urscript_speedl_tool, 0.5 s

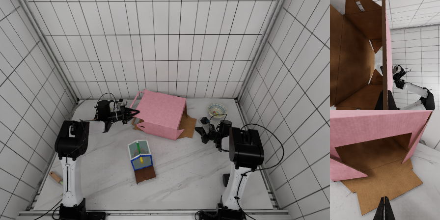R 179 845 581, -68 37 64, 67 -4 74, 0. L -170 764 644, 94 13 31, 15 -99 -4, 3. Camera 898, -1 75 66, 100 1 0

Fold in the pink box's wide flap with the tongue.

speedl(in_tool([-0.007, -0.005, -0.006, 0.01, 0.00, 0.00]), a=5) # right
rq_move(255) # right
speedl(in_tool([-0.027, 0.080, 0.036, 0.27, 0.00, 0.19]), a=5) # left
rq_move(255) # left
